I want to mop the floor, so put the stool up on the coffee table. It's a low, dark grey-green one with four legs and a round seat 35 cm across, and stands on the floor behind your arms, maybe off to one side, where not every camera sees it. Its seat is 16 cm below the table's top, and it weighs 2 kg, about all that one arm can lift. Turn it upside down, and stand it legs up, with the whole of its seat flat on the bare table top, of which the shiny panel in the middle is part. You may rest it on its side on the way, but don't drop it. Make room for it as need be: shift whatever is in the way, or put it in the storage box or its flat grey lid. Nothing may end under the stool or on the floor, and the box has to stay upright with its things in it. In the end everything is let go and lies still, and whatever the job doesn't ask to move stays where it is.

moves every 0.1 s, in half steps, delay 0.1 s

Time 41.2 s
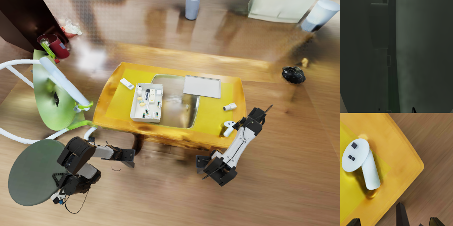C562 R611704329537590522555498417064 L346719270405502532494401486030

L501468508477510512490
L501468508477510512490
L501468508477510512490
L501466508475510515490
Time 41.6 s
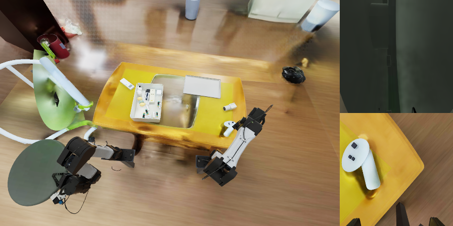C562 R611704329537590522555498417064 L346719270405502532494401486030

L501466508475510515490
L501468508475510513490
L503472510481510510490
L501470508479510512490
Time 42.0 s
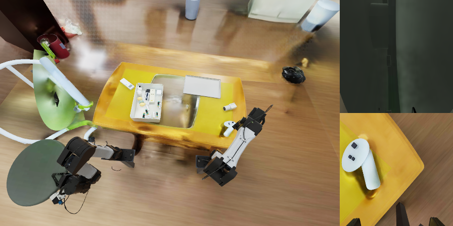C562 R611704329537590522555498417064 L346719270405502532494401486030

L501462508471510515490
L501466508475510515490
L501468508477510512490
L501464508473510515490
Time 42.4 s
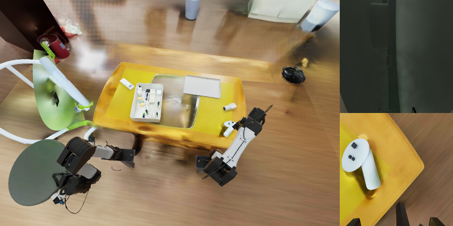C562 R611704329537590522555498417064 L346719270405502531494401486030

L501468508477510512490
L501466508475510515490
L501464508475510515490
L501466508477510512490
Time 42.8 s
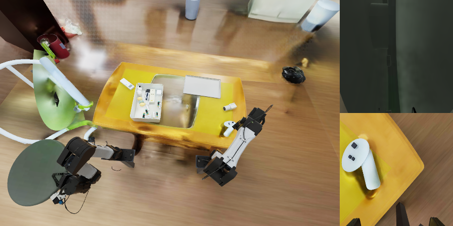C562 R611704329537590522555498417064 L346719270405501531494401487031

L503472510481510510490
L501470510479510512490
L501464508473510515490
L501466508475510515490
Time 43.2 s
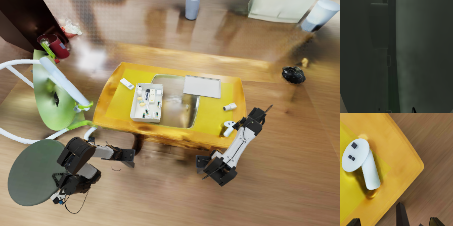C562 R611704329537590522556498417064 L346719270405501531494401487031

L501470510479510512490
L501470510477510512490
L503474510479510510490
L503474510479510510490
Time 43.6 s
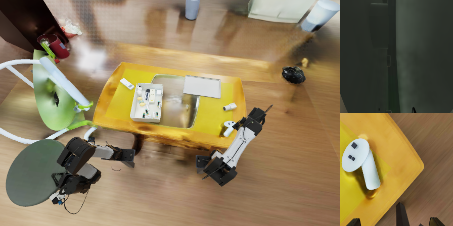C562 R611704329537590522556498417064 L346718270405501531495401488031

L501470510477510512490
L501464508473510515490
L501464508473510515490
L501466508475510513490
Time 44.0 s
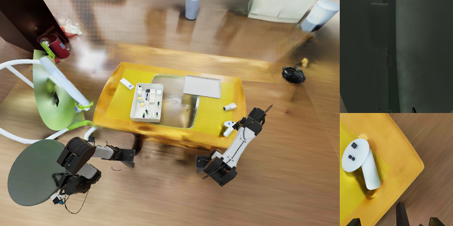C562 R611704329537590522556498417064 L346719270405502531494401486031

L501466508475510513490
L501464508473510515490
L501458508470510517490
L501460510472510517490
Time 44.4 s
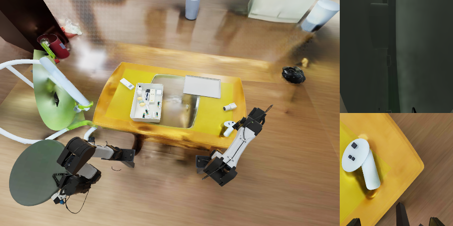C562 R611704329537590522556498417064 L346719270405502531493401485031

L503464510475512513490
L503466510477512512490
L501466510477512512490
L501456510470512517490
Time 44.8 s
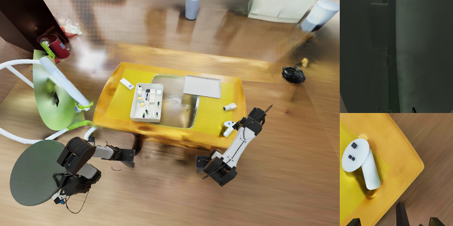C562 R611704329537590522556498417064 L346720270405503531492402484031

L501458510472512517490
L501458510472512517490
L503460512474512517490
L503466512477512512490
